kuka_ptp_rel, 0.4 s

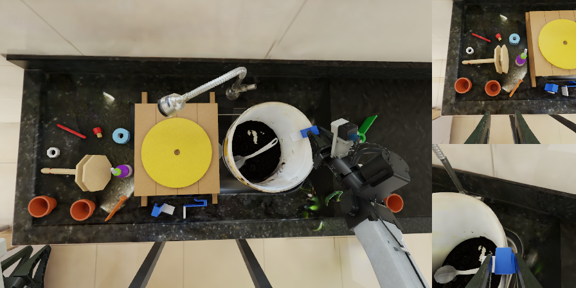R joints -20 122 74 11 -34 -24, 538 -328 137, 81 30 -50, 35 -93 2, 29. L joints 23 68 62 -52 13 19, 288 308 261, 57 -1 -82, -1 -100 0, 31. Camera 459 -10 692, 8 -7 -99, -1 -100 6

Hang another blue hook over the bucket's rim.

R: PTP_REL {A1 3.14, A2 -11.27, A3 -12.32, A4 3.74, A5 5.33, A6 4.39}
R: GRIP(29.0)
L: GRIP(31.2)
